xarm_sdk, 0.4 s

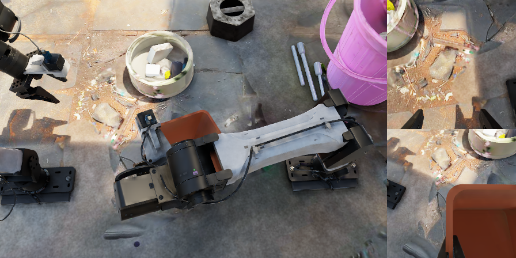R -12 56 212, 54 36 -76, 40 -91 -15, 5. L 194 303 173, -9 -50 -86, -99 17 0, 62. Camera -200 -17 781, 40 -3 -92, -5 -100 1
right.set_servo_cartesian([-12.2, 55.8, 211.8, -169.2, -39.2, 16.8])
right.set_gripper_position(42)
left.set_servo_cartesian([193.8, 303.4, 172.7, 179.9, -30.7, -99.8])
left.set_gripper_position(560)

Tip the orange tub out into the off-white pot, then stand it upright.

right.set_servo_cartesian([1.2, 34.8, 204.1, -185.0, -43.3, 28.3])
right.set_gripper_position(0)
left.set_servo_cartesian([193.7, 303.1, 172.9, 179.9, -30.7, -99.8])
left.set_gripper_position(556)
